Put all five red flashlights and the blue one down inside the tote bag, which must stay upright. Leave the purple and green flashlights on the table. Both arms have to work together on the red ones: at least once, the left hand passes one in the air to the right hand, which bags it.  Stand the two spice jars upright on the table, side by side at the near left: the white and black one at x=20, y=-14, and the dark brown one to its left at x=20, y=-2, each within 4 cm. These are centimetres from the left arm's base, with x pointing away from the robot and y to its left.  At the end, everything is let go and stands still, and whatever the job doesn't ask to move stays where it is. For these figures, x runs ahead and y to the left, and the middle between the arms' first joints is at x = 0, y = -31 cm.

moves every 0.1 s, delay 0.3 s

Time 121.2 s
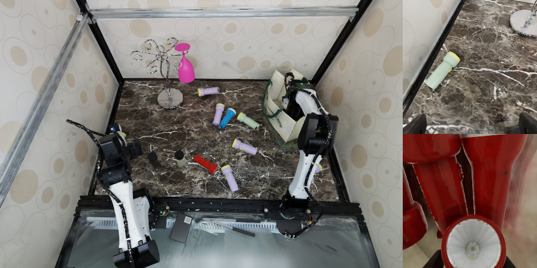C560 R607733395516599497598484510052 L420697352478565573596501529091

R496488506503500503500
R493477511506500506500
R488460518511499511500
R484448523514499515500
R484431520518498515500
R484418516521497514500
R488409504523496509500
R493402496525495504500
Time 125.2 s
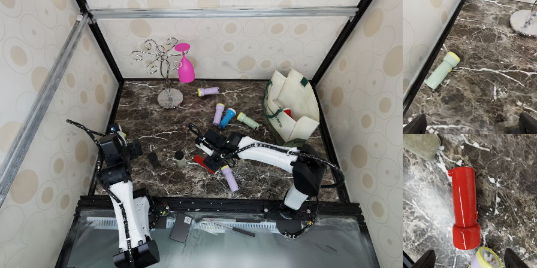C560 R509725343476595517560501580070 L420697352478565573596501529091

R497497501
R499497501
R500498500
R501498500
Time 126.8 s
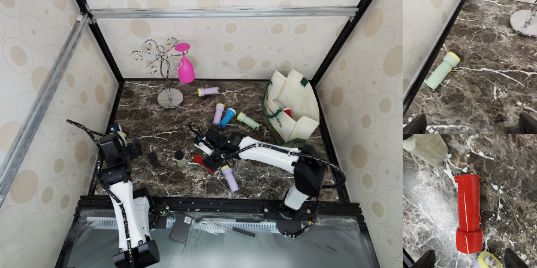C560 R507724344472594518558502581070 L420697352478565573596501529091

R486536506
R486535506
R486532507
R486531507
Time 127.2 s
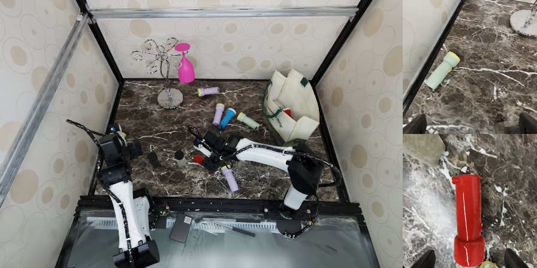C560 R506730344472594518558502581070 L420697352478565573596501529091

R488527506
R490523504
R493516503
R495512502
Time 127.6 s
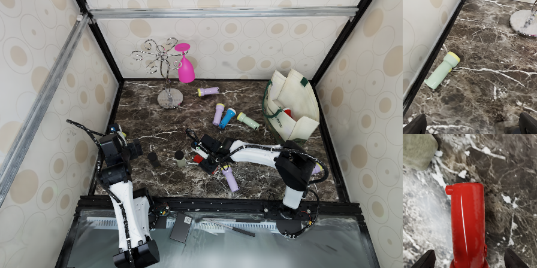C560 R504739346472594518558502581070 L420697352478565573596501529091

R497510501
R499511500
R499511500
R500510499
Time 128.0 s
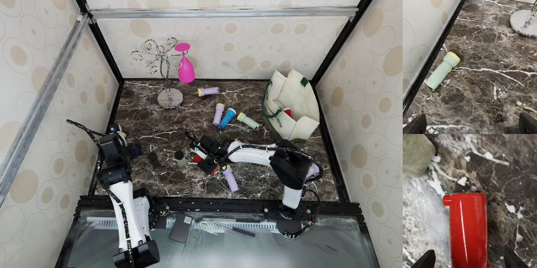C560 R502741347471594519558502581070 L420697352478565573596501529091

R500506499
hold
hold
hold
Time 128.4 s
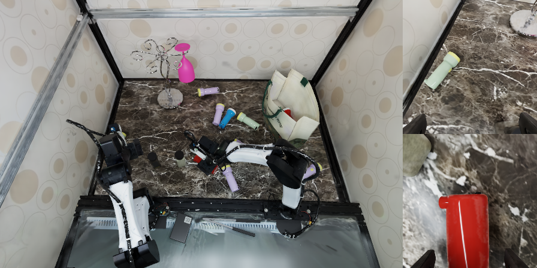C560 R502744347472594518558502581070 L420697352478565573596501529091

hold
R500500500500500500480
R500500500500500500480
R500501500500500500469
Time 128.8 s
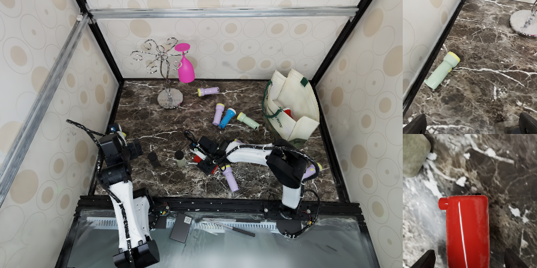C560 R502744347472594518558502581070 L420697352478565573596501529091

R500501500500500500480
R500501500500500500460
R500501500500500499466
R502489498500500499467
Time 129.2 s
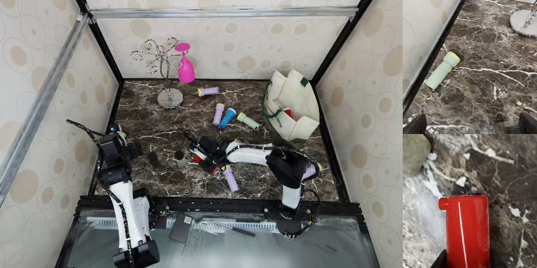C560 R501744347472594518558502581038 L420697352478565573596501529091

R504476497500500500467
R509459498500501500490
R513441499
R520430510502505502490
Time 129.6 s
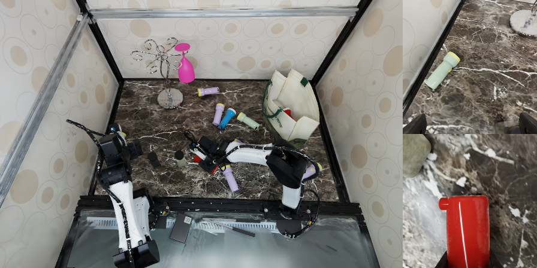C560 R502744347472594518558502581035 L420697352478565573596501529091

R527427519504507503490
R544433529504511502490
R558440535504514500490
R565441538504515499490
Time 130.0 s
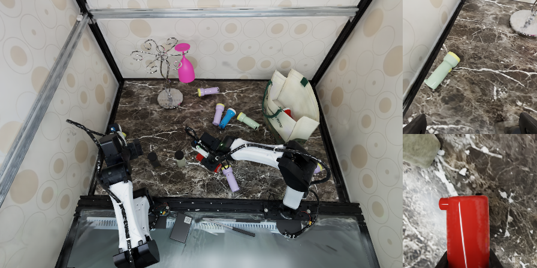C560 R505732346473595517559502581035 L420697352478565573596501529091

R565438539505514499490
R565436538506513499490
R566436537506513498490
R567438535506512498490
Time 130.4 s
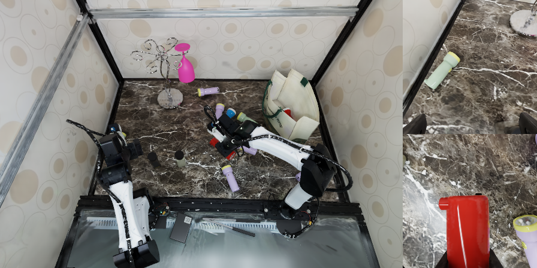C560 R522716357476594523572501569034 L420697352478565573596501529091

R568439533506512498490
R568441531505512498490
R567443530504512497490
R567450532503512497490
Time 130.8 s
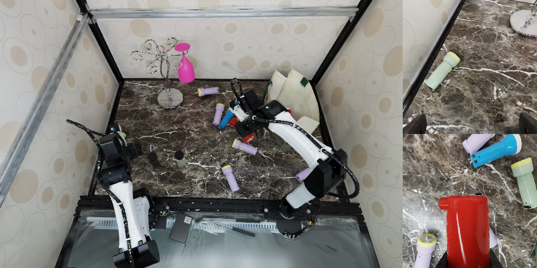C560 R543699371482593532584498555034 L420697352478565573596501529091

R568458532502512497490
R569469530501513497490
R567475529502513498490
R559487524502511499490
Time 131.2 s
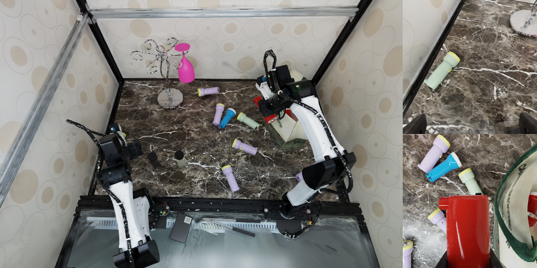C560 R566682385490591541592493538034 L420697352478565573596501529091

R552495522502510499490
R540502517503508499490
R531503516504506500490
R521500513505504500490
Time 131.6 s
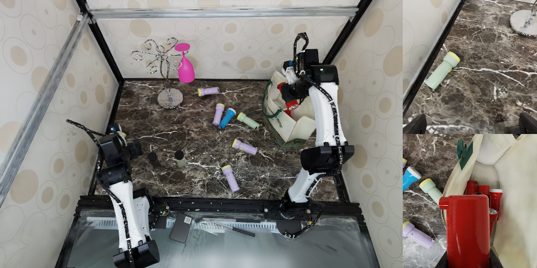C560 R589677396500590543597490521034 L420697352478565573596501529091

R515499511505502500490
R509498509505501500490
R506496506504500500490
R504493504504499500490
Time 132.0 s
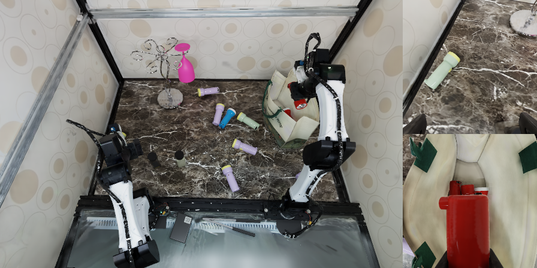C560 R598680399504591542599490513034 L420697352478565573596501529091

R504491503504499500490
R504491503504499500490
R503491503504500500490
R503492502504500500490
